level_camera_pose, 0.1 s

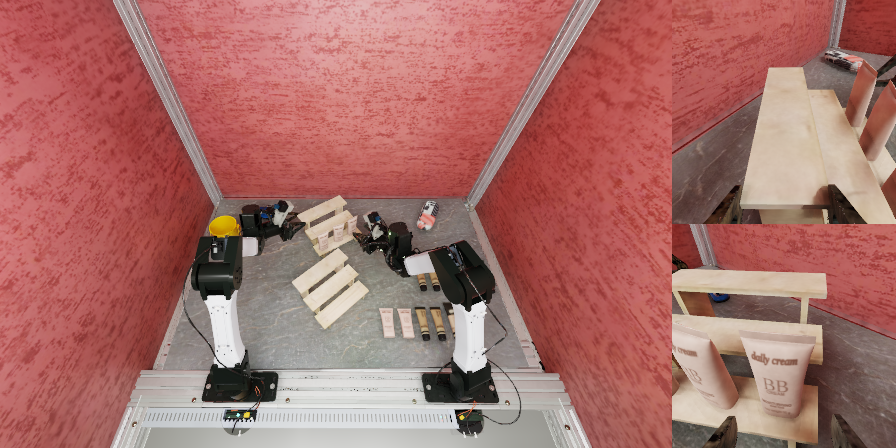R 101 801 616, -66 28 70, 73 2 68, 57. L -128 776 645, 82 20 54, 55 1 -83, 51. Camera 894, 1 78 63, 100 -1 0
R525700404434528570573502568057 L468694411582520554555501417051

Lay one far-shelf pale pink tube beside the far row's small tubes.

R525700404434526570573501568058 L468694411582520554555500417043
